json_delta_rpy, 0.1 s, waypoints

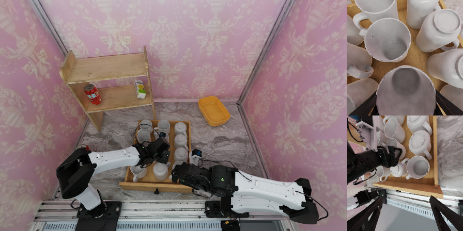R 105 -91 190, 40 42 -81, -9 -86 -50, 94. L 266 20 81, 50 -19 -84, -35 -94 0, 78. Camera -125 -55 890, 63 0 -77, 0 -100 -1

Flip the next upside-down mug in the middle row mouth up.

{"right": {"position": {"x": 0.0, "y": 2.0, "z": -4.0}, "rotation": {"roll": -2.1, "pitch": 0.5, "yaw": 0.9}, "grip": 1.00}, "left": {"position": {"x": -5.0, "y": 5.0, "z": 5.0}, "rotation": {"roll": 0.2, "pitch": -0.1, "yaw": 0.0}, "grip": 1.00}}
